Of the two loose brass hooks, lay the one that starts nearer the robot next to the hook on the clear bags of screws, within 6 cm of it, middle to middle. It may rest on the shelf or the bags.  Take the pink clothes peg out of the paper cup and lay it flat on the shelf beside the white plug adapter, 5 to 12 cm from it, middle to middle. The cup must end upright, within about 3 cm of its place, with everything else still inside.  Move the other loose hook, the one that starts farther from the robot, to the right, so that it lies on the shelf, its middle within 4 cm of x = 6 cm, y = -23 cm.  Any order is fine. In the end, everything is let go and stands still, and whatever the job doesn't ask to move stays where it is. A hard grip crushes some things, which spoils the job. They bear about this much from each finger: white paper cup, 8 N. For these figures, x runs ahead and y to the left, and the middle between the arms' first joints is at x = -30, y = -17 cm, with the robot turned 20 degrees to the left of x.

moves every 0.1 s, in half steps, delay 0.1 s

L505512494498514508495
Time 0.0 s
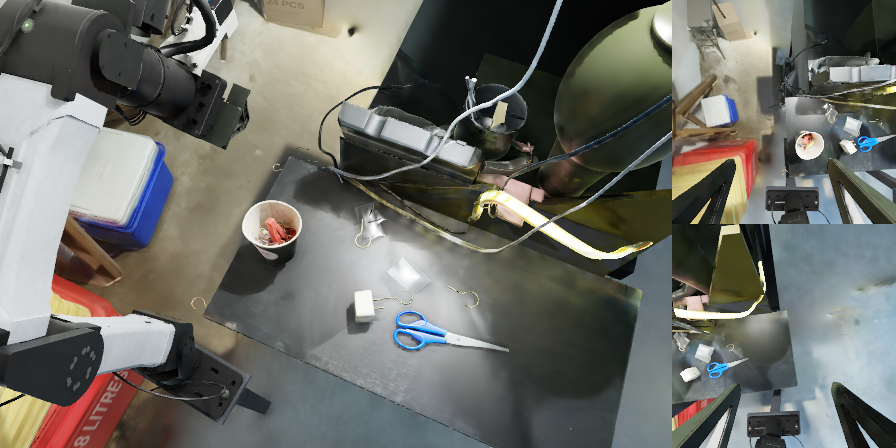C567 R596629268526588541586499448092 L460630343522588541587501451092

L511522487496526513495
L513534482494538521491
L514540480492546525494
L513542482494550526491
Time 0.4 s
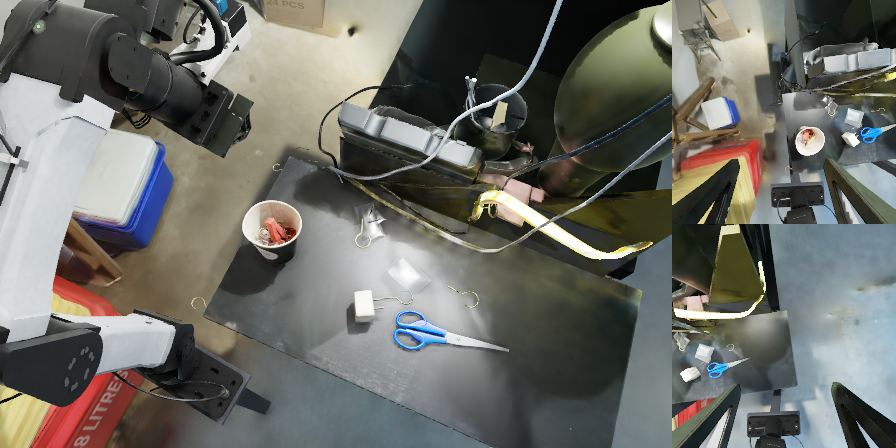C567 R596629268526588541586499448092 L462633341522590537581504442084

L513540482496550527494
L513538482496552527491
L513538482496552527494
L513540484496552527491
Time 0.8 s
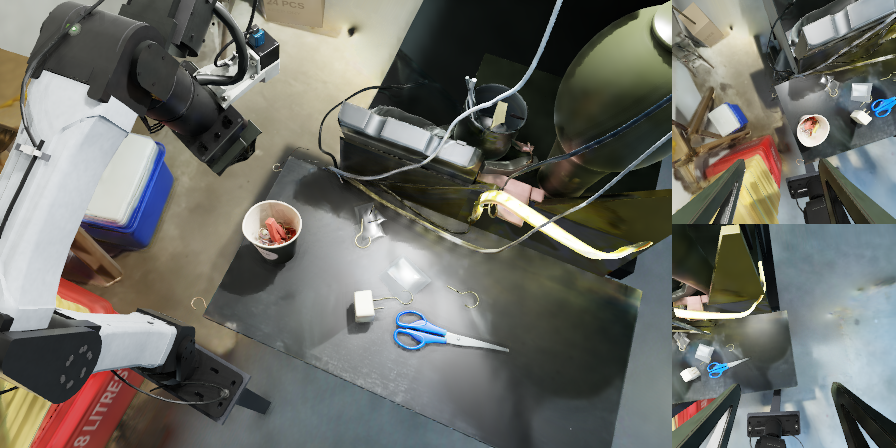C567 R596629268526588541586499448092 L464639338519594529565510424073

L512540481496552527494
L511538483496552527491
L511536483496552527494
L511538483496552527491
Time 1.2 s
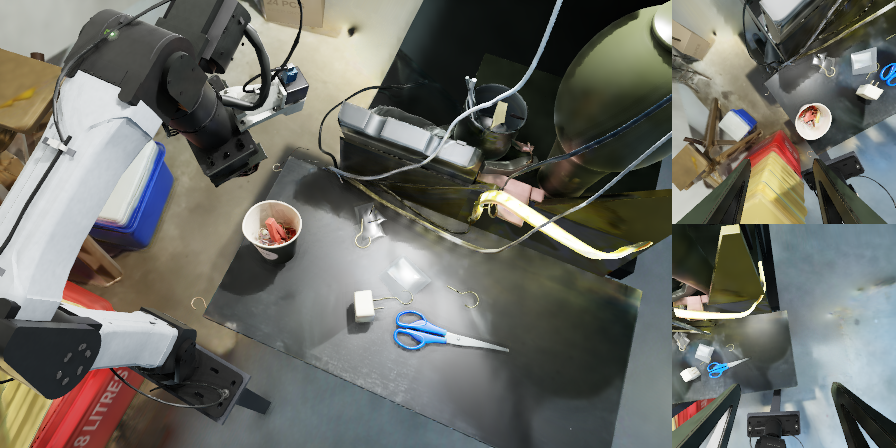C567 R596629268526588541586499448092 L467644336514596523543515411061

L509538482497552528494
L509538482498552526490
L510536485498552526493
L511534487498552526490
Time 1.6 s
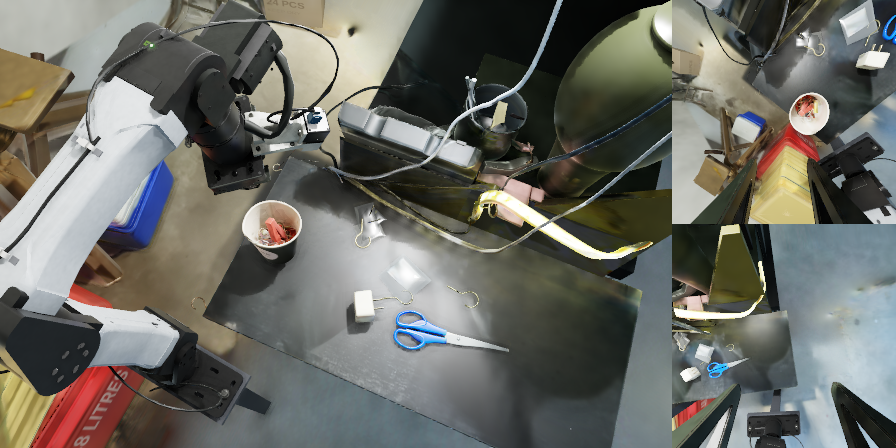C567 R596629268526588541586499448092 L469649332507598518517517403049

L512534490499552524493
L512536490499550524490
L512534490499550524493
L513536491498550526489
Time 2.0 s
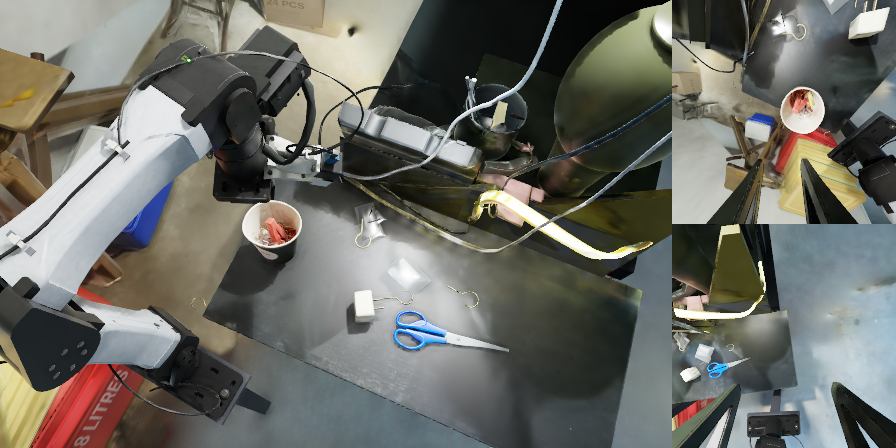C567 R596629268526588541586499448092 L471654329499599516491516402037

L513536491499552524492
L511536492501552525490
L511536492500550527494
L511536492500550527500
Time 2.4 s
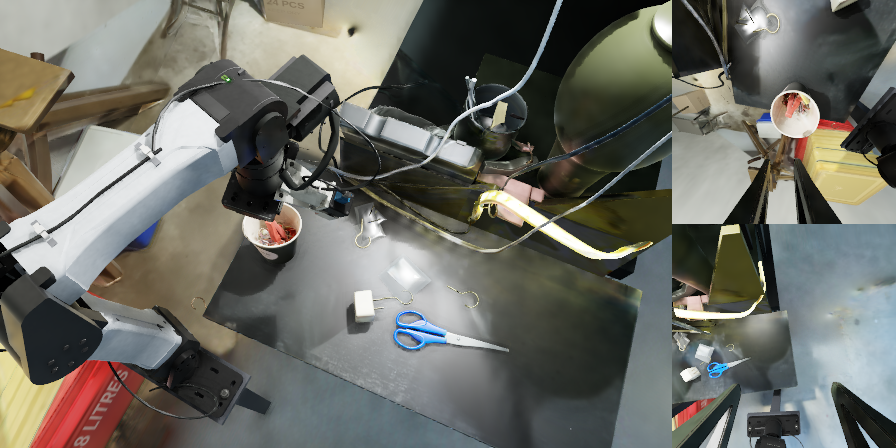C567 R596629268526588541586499448092 L474660327491598516465512407023

L511540492500550527500
L508540493500548527500
L506538496499544524500
L504532497499536520500
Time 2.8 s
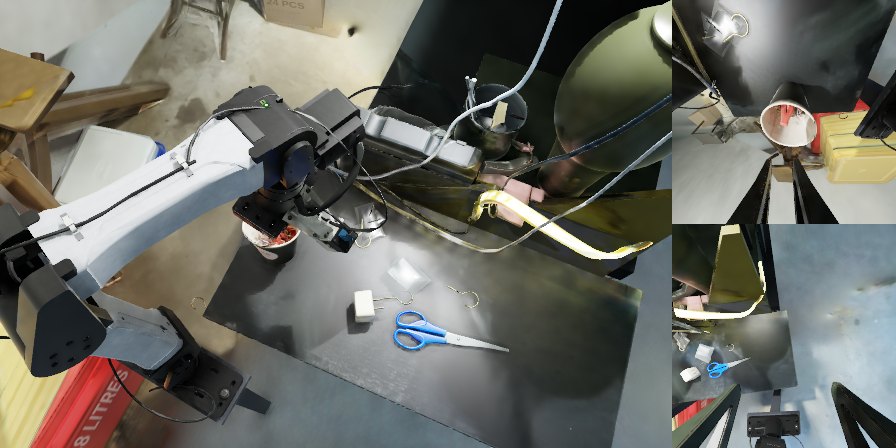C567 R596629268526588541586499448092 L476666325483597519443506418022

L502528501499528515500
L501524503501520512500
L498524504500516509500
L499524502500514509500
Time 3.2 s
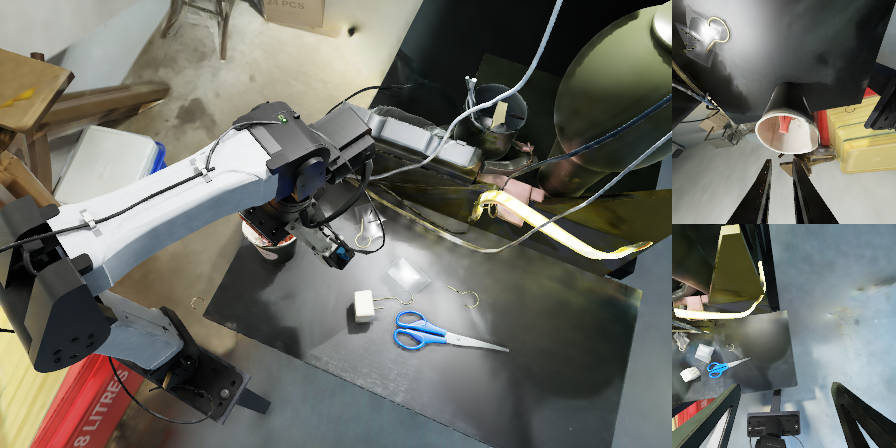C567 R596629268526588541586499448092 L476669325479596521434502425022

L499524502498514508500
L499524502498514508500
L499518502499510506500
L500512500499508506500
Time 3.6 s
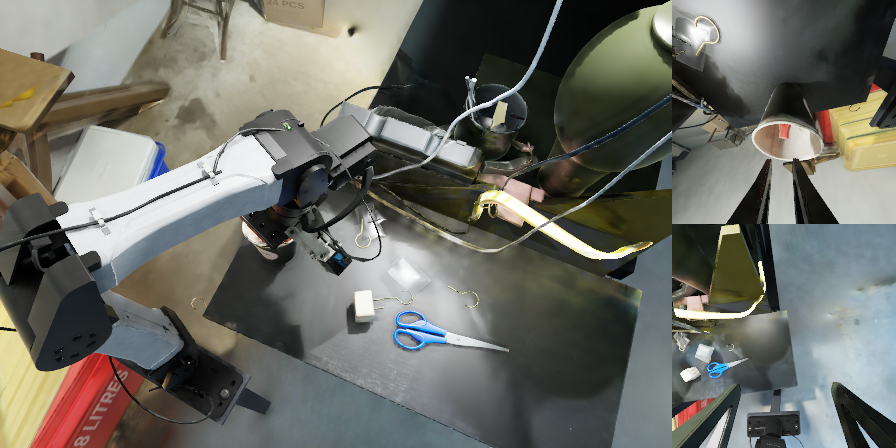C567 R596629268526588541586499448092 L476672325478595522431500428022

L502508501500506504500
L502506501498506504500
L502506501499506502500
L502506501499506502500
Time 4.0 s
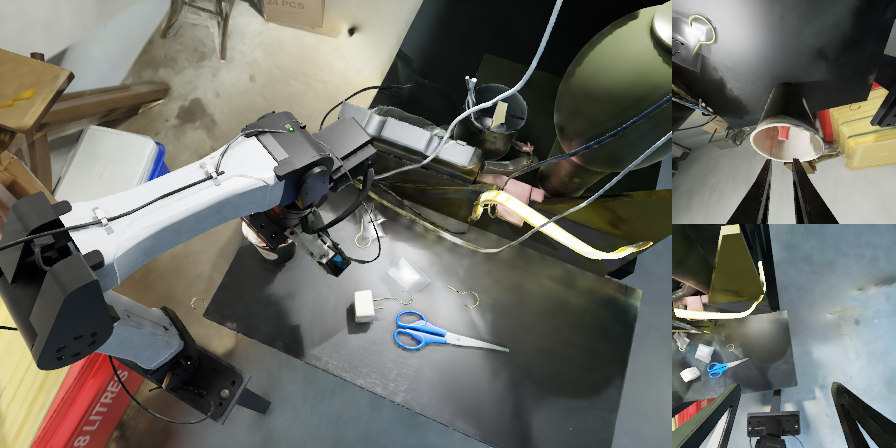C567 R596629268526588541586499448092 L476673325477595522430500429022

L502506501
L501504498
hold
hold
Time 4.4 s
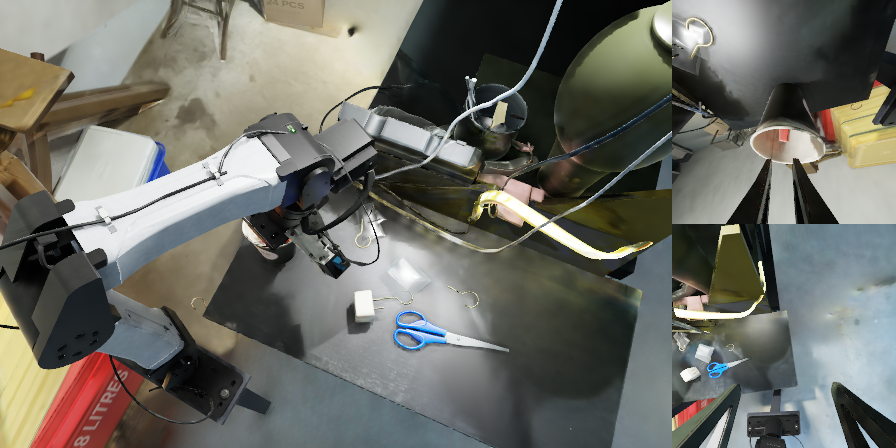C567 R596629268526588541586499448092 L476674325477595522429499430022

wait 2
L494514504
L489526508
L485534508
L484530510
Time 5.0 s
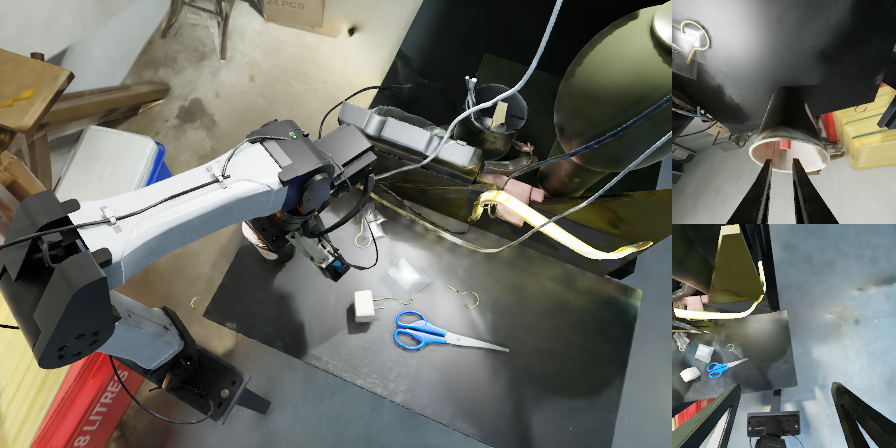C567 R596629268526588541586499448092 L476677325477595523427499431022

L484526510
L487514509
L487512507
L489512508
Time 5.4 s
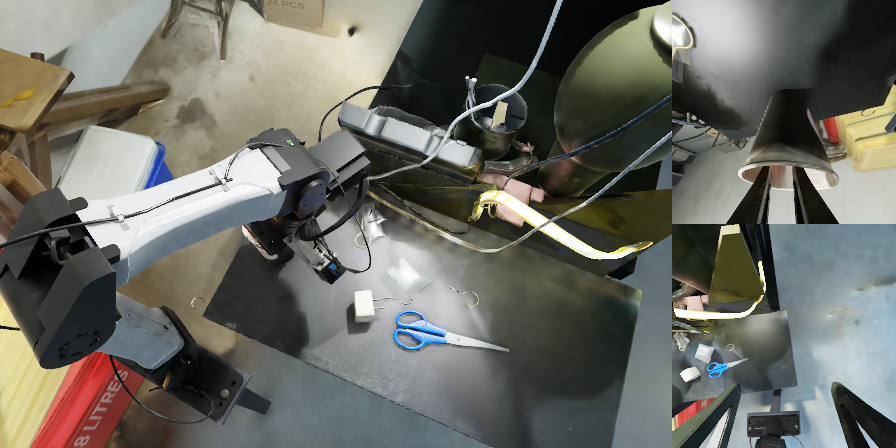C567 R596629268526588541586499448092 L475681326477595523427499432022

L487516507
L487514507
L487514507
L489514508
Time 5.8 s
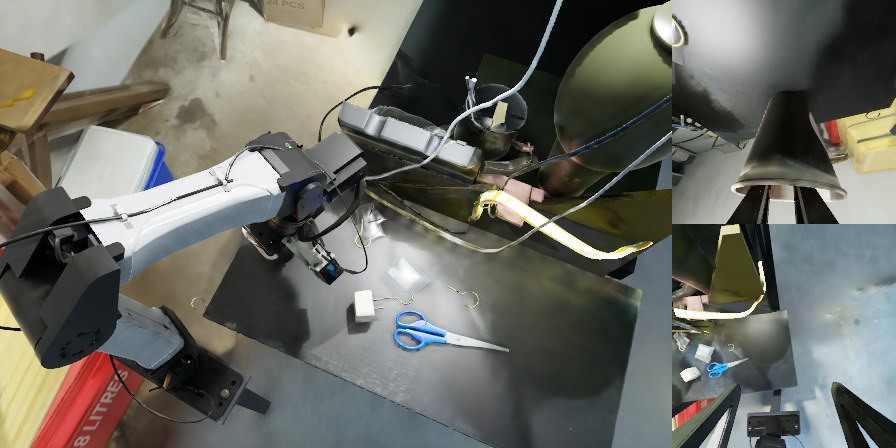C567 R596629268526588541586499448092 L474683327478595523427499432022

L490510506
L491504504
L493500505
L493500505
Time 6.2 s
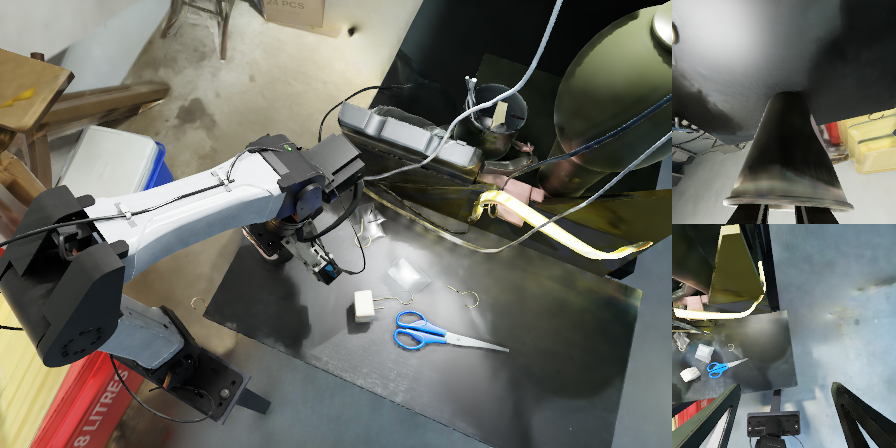C567 R596629268526588541586499448092 L474685327477595523427499432022

L493500505
L494500504
L496500503
hold
hold
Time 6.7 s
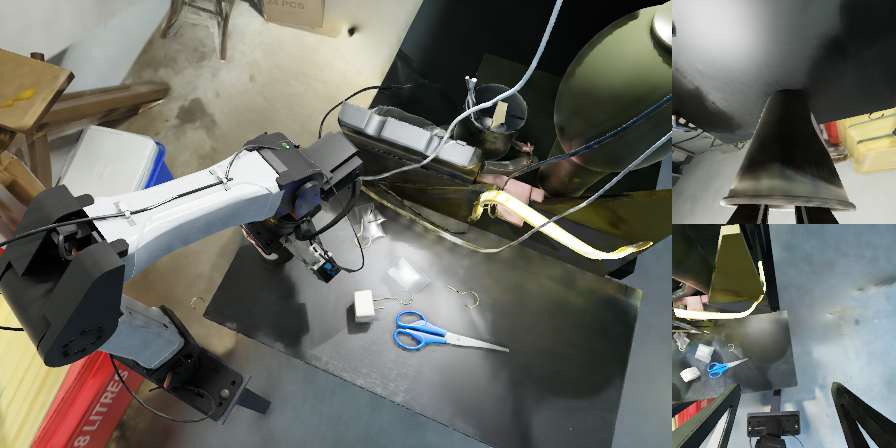C567 R596629268526588541586499448092 L473685328477595522427499431022

hold
hold
hold
L500500500500500500478
L500498500500500500478
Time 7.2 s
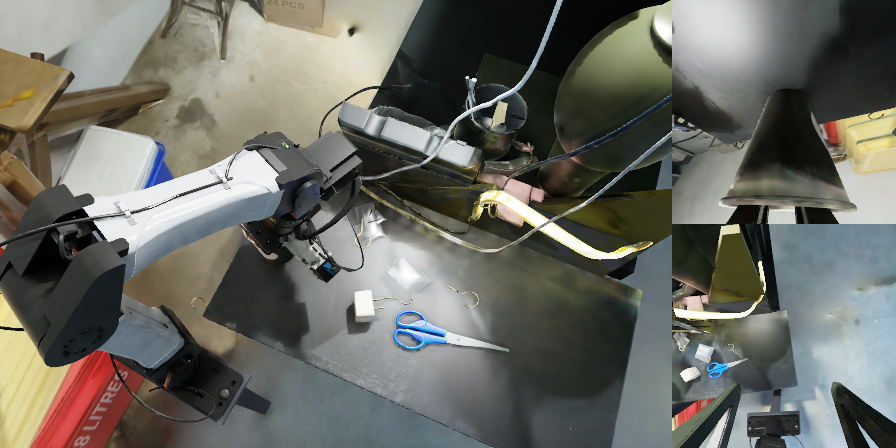C567 R596629268526588541586499448092 L473685328477595522428499431020

L500498500500500500484
L500498500500500500484
L500496500500500500484
L500496500
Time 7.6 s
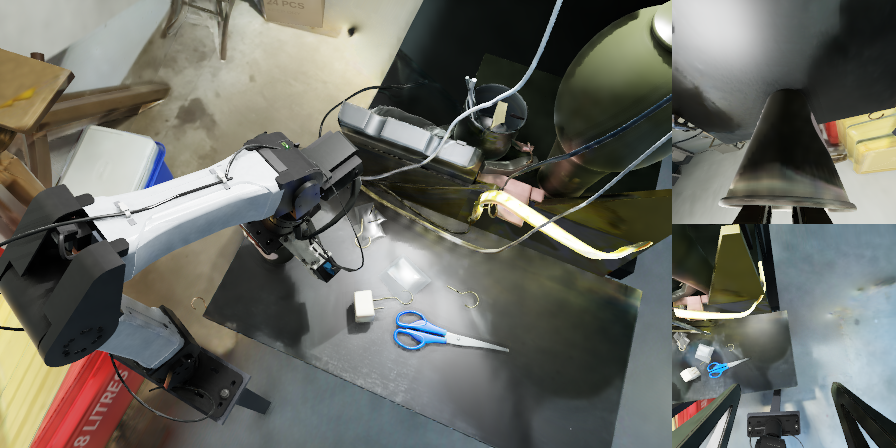C567 R596629268526588541586499448092 L473685328477595522428499431017

L499484506
L501474512
L502456519
L504442524
L505426527
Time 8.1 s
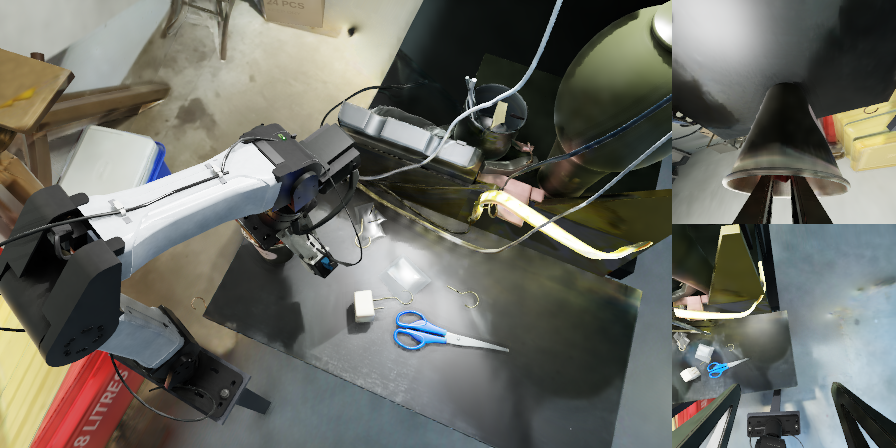C567 R596629268526588541586499448092 L472682329475595521429497430017

L502416528504502496490
L504402524504502496490
L501392516504504496490
L504400511505504494490
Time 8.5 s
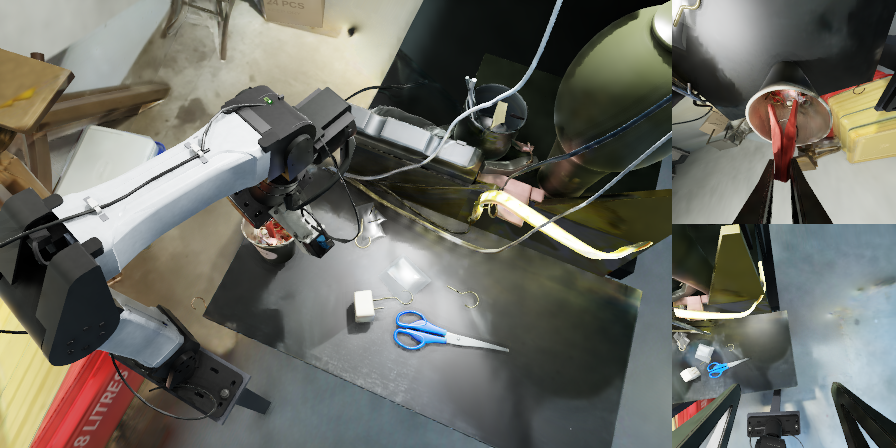C567 R596629268526588541586499448092 L470668331475595520429496430017

L502412505505504494490
L504444502504502496490
L505468503504502496490
L505484503
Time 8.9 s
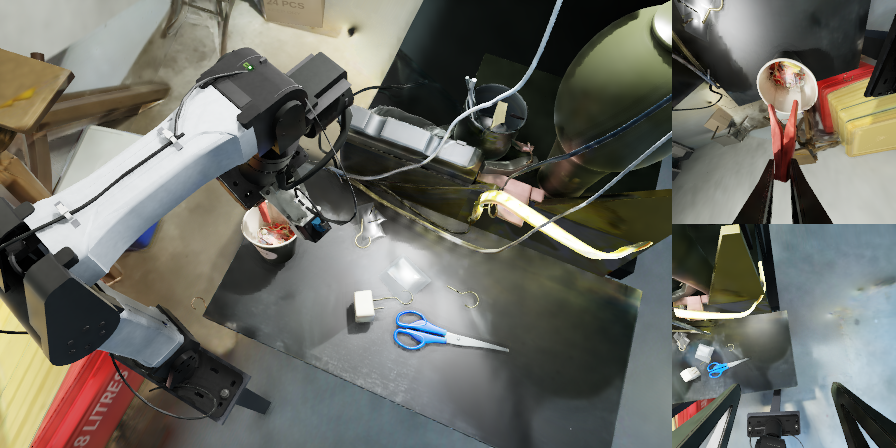C567 R596629268526588541586499448092 L470657332476595521428498430017

L504486502
L504486502
L504486502
L504488502
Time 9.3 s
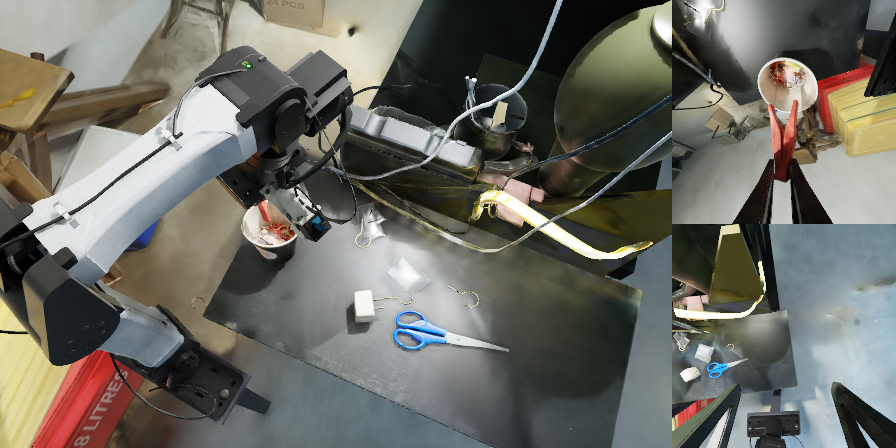C567 R596629268526588541586499448092 L470656332476595522428498430017

L502492501
L503496499
hold
hold
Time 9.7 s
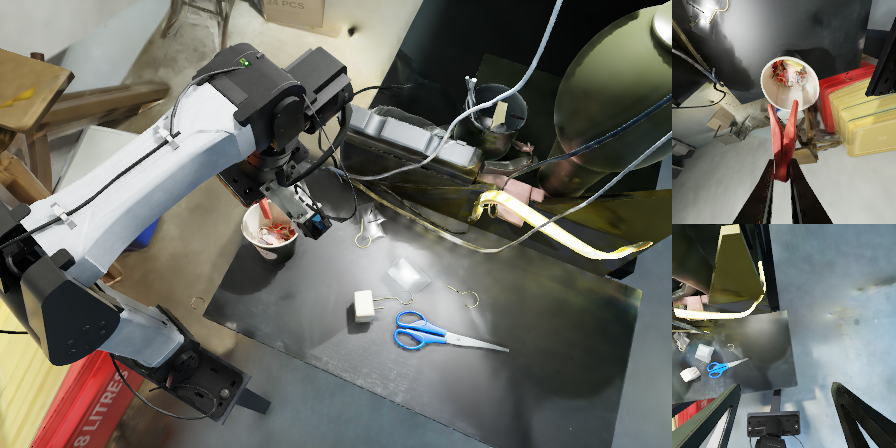C567 R596629268526588541586499448092 L470655332477595522428499430017

L508498484499488488490
L512498470498476477490
L516500459498466468490
L518506451496458462490
L518518446492456462490
L523526449492454462490
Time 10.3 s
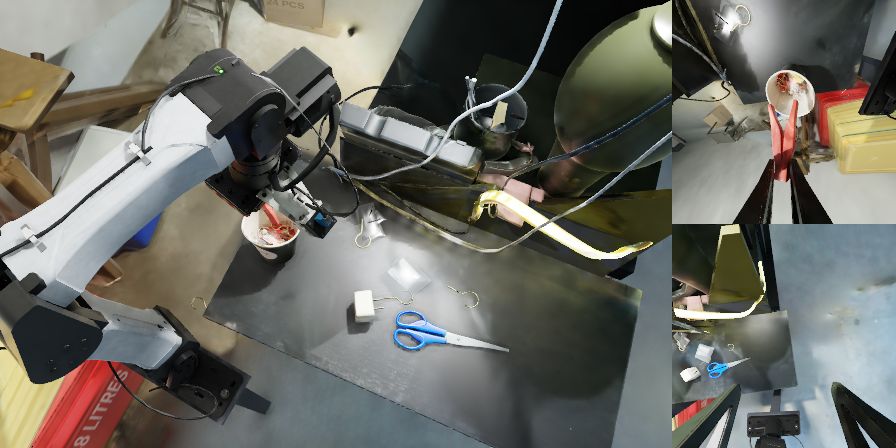C567 R596629268526588541586499448092 L471653328488597521440510421017

L523530449492452462490
L523532449492452462490
L522534451491450464490
L523536453491450464490
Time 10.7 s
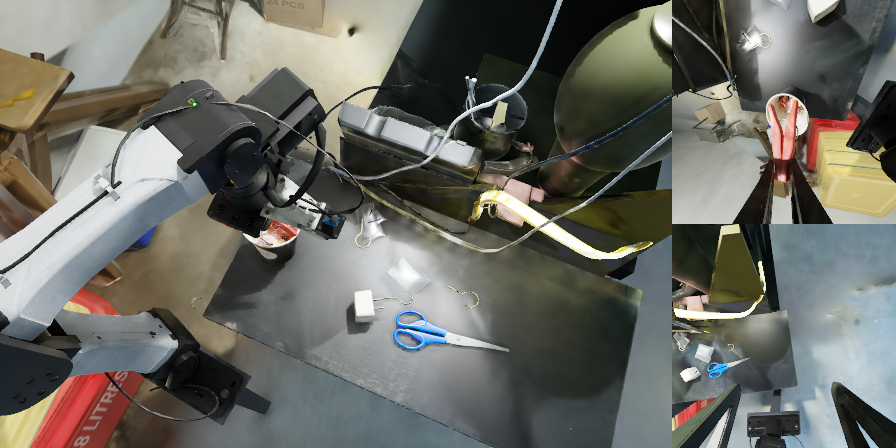C567 R596629268526588541586499448092 L474656322502598521460520410017

L522540455490448466490
L520542456490448466490
L518546460489448468490
L517548462489448468490
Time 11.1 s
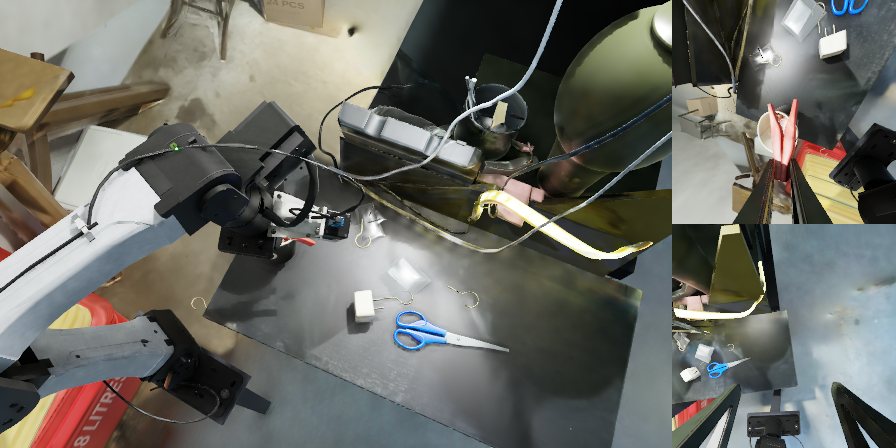C567 R596629268526588541586499448092 L477660316516596523486526404017

L516550463489448468490
L515552465489446468490
L514556467488446470490
L512558470490446470490
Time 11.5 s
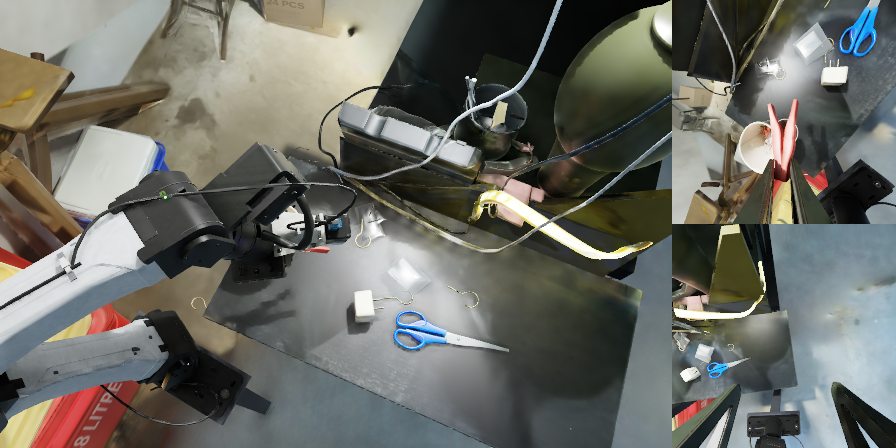C567 R596629268526588541586499448092 L480665312528592528512525404017

L509562473492444471490
L506564479494442472490
L504566484494442472490
L502568487495440473490
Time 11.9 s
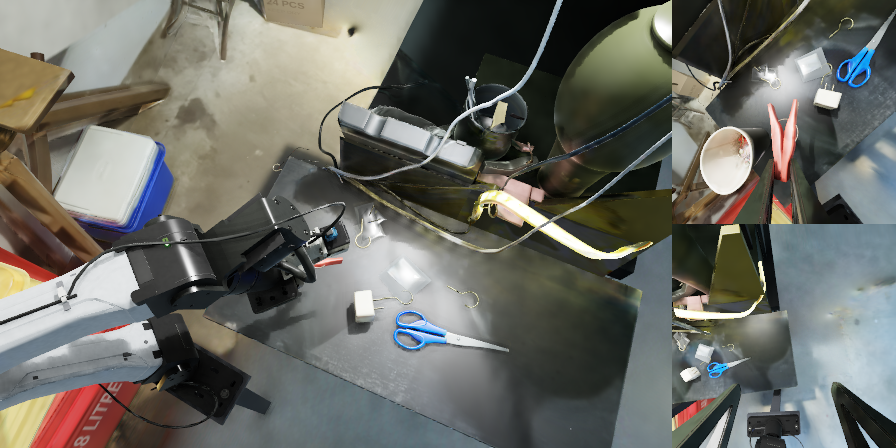C567 R596629268526588541586499448092 L484673306538587533536519409017

L501572489498440472490
L501576494501440471490
L496582498503438472490
L493580501504440473490
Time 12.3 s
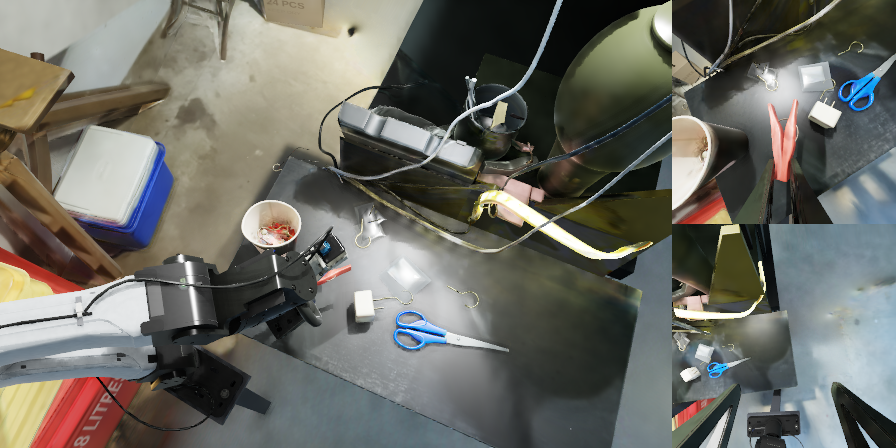C567 R596629268526588541586499448092 L488683303544580541558510419017

L487562507505450480490
L483558512506458487490
L485550513506466487490
L484550510506472492490
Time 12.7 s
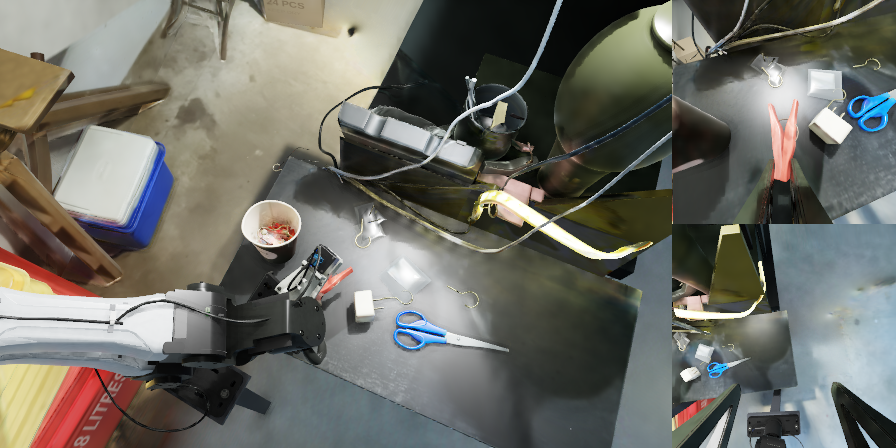C567 R596629268526588541586499448092 L489691301545574551573502432017

L480546508505476494490
L483536507506482496490
L480532508505486498490
L483530507504488500490
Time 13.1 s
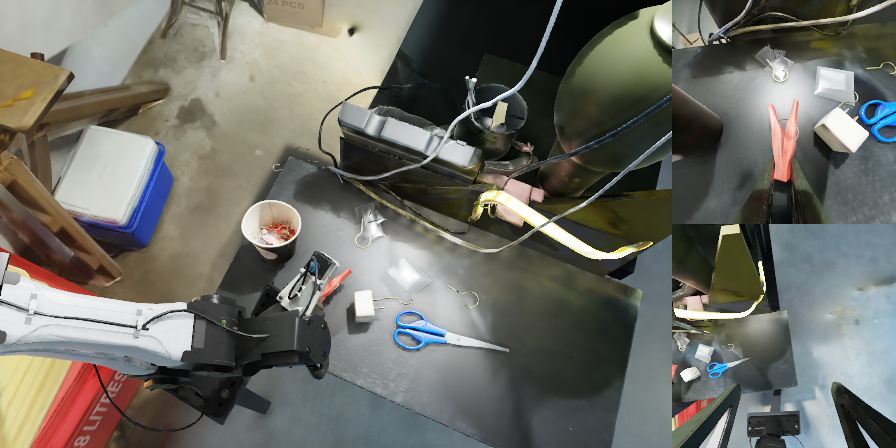C567 R596629268526588541586499448092 L490696301543572555579500438017

L481532506504490500490
L482532504504492502490
L479530505504494504490
L479526505504494504490
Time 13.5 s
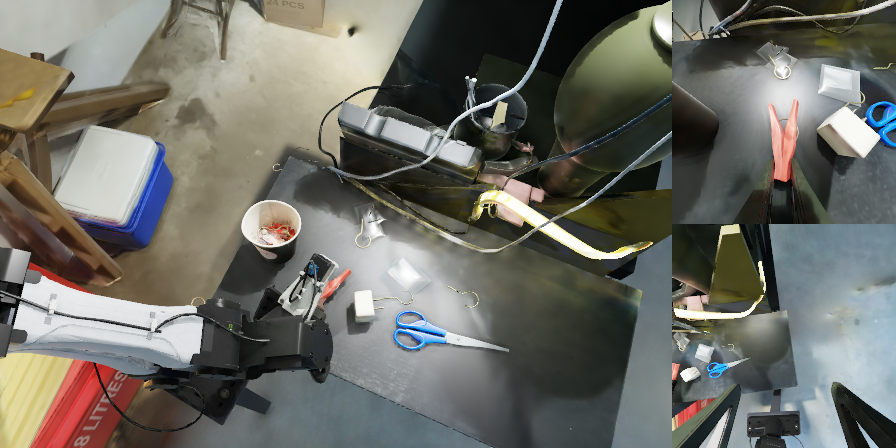C567 R596629268526588541586499448092 L490699302542571556580500441017

L479522505504496502490
L479520505504496502490
L481516506504496502490
L484514505504496502490
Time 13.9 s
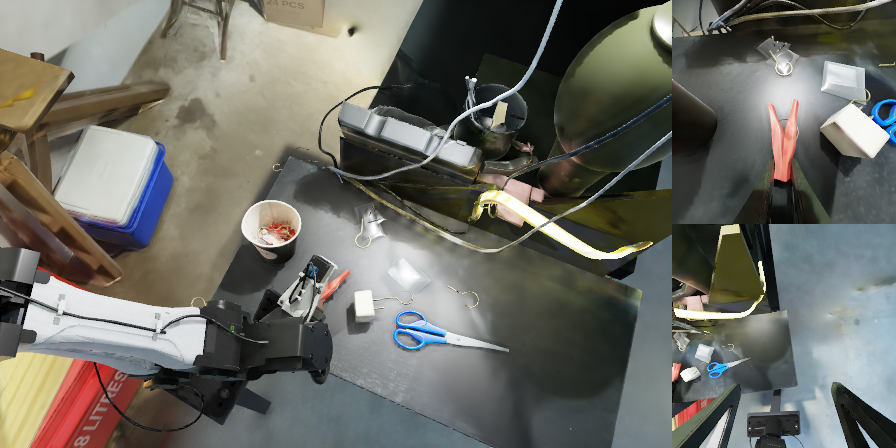C567 R596629268526588541586499448092 L490700302542571557581500441017

L482514504504496502490
L482514504503496504490
L485512504
L490508502
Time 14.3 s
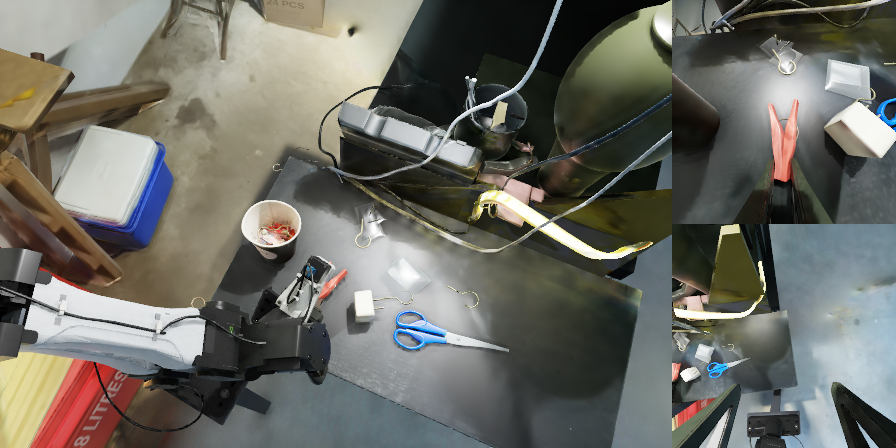C567 R596629268526588541586499448092 L488701302541570558581501442017

L493508501
L494506499
L496506498
L496504498
